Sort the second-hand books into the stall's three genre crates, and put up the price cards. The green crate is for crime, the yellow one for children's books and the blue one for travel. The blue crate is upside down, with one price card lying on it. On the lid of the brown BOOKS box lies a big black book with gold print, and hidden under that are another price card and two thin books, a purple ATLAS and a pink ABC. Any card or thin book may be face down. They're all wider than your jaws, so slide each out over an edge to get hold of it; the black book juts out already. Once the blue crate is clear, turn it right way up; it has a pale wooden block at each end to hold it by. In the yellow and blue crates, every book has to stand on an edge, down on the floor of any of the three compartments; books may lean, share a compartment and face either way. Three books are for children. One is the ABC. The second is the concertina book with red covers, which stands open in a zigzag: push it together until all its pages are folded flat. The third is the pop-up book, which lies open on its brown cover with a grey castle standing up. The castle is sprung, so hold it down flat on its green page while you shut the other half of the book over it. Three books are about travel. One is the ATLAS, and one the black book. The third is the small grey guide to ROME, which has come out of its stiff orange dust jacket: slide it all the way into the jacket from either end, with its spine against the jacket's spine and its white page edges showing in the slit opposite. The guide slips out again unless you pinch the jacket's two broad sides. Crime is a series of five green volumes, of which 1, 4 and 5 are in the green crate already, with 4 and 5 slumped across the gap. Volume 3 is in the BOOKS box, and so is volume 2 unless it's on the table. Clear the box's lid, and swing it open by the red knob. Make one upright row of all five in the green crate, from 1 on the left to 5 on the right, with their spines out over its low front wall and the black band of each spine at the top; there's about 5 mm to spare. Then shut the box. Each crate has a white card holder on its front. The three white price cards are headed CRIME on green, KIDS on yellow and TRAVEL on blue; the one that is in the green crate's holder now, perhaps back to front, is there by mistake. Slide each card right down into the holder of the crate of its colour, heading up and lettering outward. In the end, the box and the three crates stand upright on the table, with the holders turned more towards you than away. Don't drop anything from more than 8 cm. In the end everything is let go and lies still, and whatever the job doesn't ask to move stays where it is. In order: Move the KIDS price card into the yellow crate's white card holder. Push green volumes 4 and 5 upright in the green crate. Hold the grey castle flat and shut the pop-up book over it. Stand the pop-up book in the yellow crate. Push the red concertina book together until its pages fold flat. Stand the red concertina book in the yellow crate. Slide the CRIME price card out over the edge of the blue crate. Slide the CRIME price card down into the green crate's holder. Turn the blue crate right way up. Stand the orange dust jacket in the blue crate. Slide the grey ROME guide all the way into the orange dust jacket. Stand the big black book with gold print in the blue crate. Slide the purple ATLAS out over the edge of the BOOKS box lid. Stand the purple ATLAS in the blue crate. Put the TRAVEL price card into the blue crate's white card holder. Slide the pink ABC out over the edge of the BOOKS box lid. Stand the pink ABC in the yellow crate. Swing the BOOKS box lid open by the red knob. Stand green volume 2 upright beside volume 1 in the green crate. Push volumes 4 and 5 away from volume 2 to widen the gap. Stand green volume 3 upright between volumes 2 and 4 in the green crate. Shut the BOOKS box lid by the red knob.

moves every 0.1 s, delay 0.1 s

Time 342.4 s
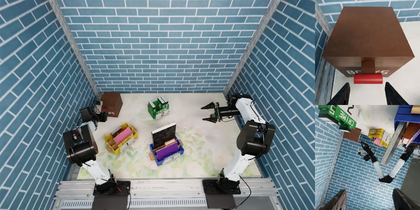C550 R567661368407535511502533406064 L404697398510552585599498489052

L501491512503500502500
L501491510503500501500
L501490509503501501495
L502491508503501501495
L502490508503501501495
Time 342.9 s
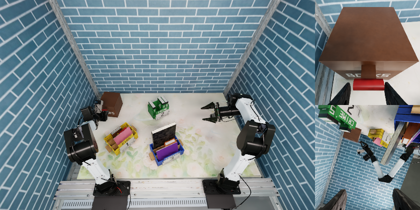C550 R567661368407535511502533406064 L404697399509552585599498490049

L502490508503501501495
L501492507502501501495
L501495504502501501495
L500499501500500500495
L501501500500500500495
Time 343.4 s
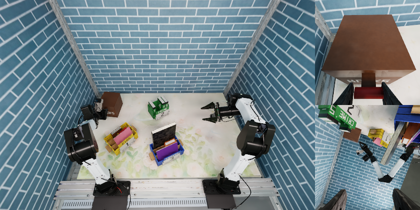C550 R567661368407535511502533406064 L404694401510550586599500489040

L501502499499500500495
L500502499499500500495
L499501499499500500495
L499501499499500500495
L499502499499500500495
